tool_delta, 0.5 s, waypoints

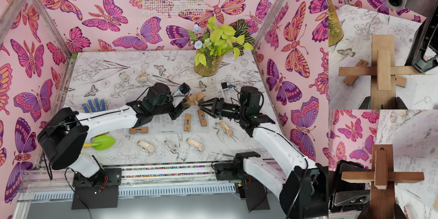R 160 648 375, -89 30 36, 38 91 17, 27. L 98 657 391, 80 45 38, 44 -3 -90, 27. Camera 825, 1 88 48, 100 -1 0

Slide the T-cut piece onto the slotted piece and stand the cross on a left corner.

R500500499500500500513 L500501499500500499488
